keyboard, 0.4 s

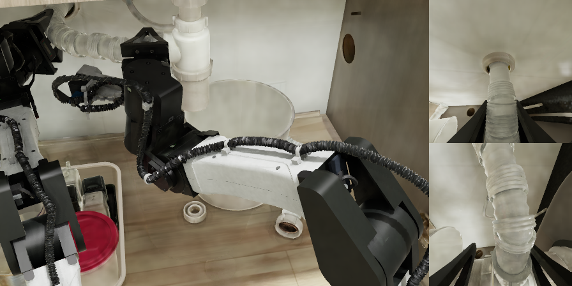R -103 379 652, -7 -11 99, 0 -99 -11, 79. L -308 405 816, 30 -17 94, -22 -97 -11, 40. Camera 772, 0 65 76, 100 0 0

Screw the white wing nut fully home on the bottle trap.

R> k10 l1 L> x40
